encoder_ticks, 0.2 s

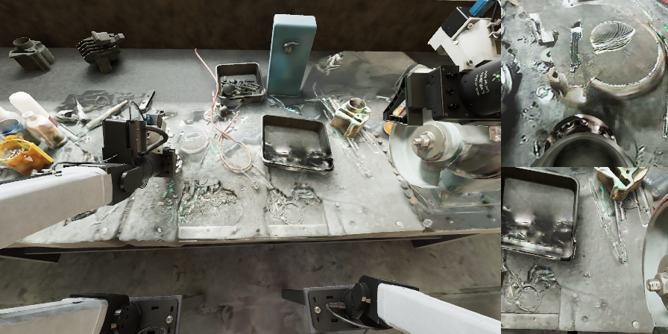R joints -14 78 98 -83 -6 -11, 279 -288 303, 46 1 -89, -1 -100 -1, 92. L joints -5 88 37 2 0 0, 369 204 52, 66 -6 -75, -10 -100 0, 45. Camera 51 4 538, 50 -5 -86, -5 -100 3
1894,2935,3159,1100,1974,1919,92,1986,3045,2467,2074,2047,2046,45

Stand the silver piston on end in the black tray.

1894,2935,3159,1100,1974,1919,92,1967,2968,2568,1935,2055,2053,1
